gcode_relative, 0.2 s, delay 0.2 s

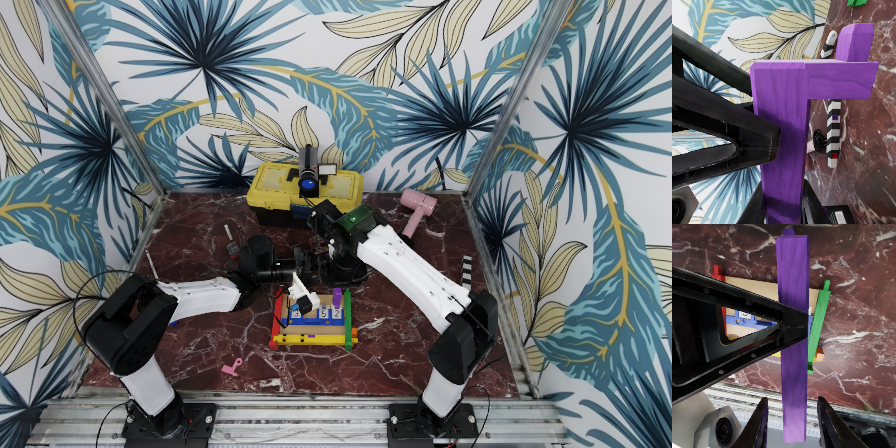R 249 -77 214, 5 13 -99, 14 -98 -12, 32. L 305 -60 194, 15 -98 -14, -12 12 -98, 24. Camera -109 -63 898, 62 -1 -79, 0 -100 2

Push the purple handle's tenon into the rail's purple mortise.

T1 G91 G1 X0.0 Y0.7 Z-4.6 A0.2 B0.0 C0.0 S31.8
T2 G91 G1 X0.4 Y0.2 Z1.2 A-0.1 B-0.3 C-0.2 S12.3
